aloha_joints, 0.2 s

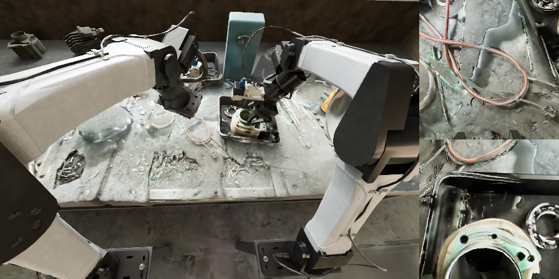R joints 1 120 98 -66 -27 -86, 407 -160 90, 2 46 -89, 100 -5 0, 72. L joints -27 107 90 -51 0 0, 389 39 135, 33 -18 -93, -46 -89 0, 34. Camera 51 4 538, 50 -5 -86, -5 -100 3
[-0.472, 1.863, 1.566, -0.890, 0.006, 0.004, 0.37, 0.010, 2.095, 1.708, -1.155, -0.476, -1.507, 0.78]

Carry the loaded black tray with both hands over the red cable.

[-0.472, 1.863, 1.566, -0.890, 0.006, 0.004, 0.37, -0.006, 2.088, 1.757, -1.231, -0.484, -1.515, 0.78]
